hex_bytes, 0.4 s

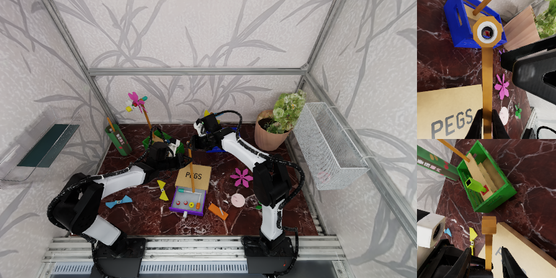R -81 683 529, -66 70 28, 75 56 35, 35. L -95 726 479, 73 48 48, 64 -73 -24, 9. Camera 878, 0 76 65, 100 0 0

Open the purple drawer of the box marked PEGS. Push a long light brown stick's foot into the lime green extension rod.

8067FE8667CC7D880A9C8800800800800800800FFF
